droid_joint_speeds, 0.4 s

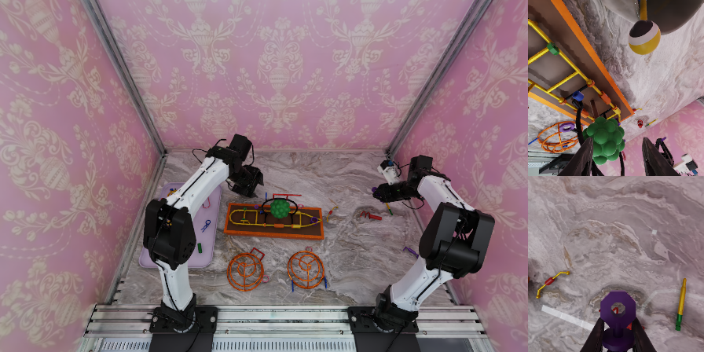R joints -19 102 76 -43 -23 -29, 399 -380 120, 43 26 -87, 25 -96 -16, 25. L joints -22 109 99 -60 22 -85, 377 83 185, 16 -45 -88, 82 -43 37, 45. Camera -120 58 882, 63 0 -78, 0 -100 0

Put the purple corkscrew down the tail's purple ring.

[0.32, 0.05, 0.40, -0.27, -0.70, -0.73, 1.00, -0.44, -0.02, -0.15, 0.86, -0.38, 0.38, 0.65]
